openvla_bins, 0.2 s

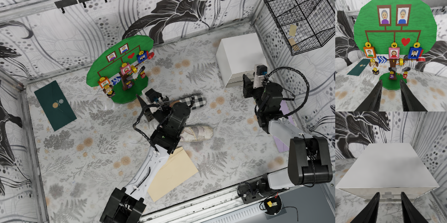R 342 -146 1080, -17 -76 62, 98 -17 6, 44. L -87 -62 927, -63 -69 36, 77 -61 19, 34. Camera 1112, 0 -28 -96

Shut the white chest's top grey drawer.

128 128 128 128 128 128 121 128 128 128 128 128 128 98
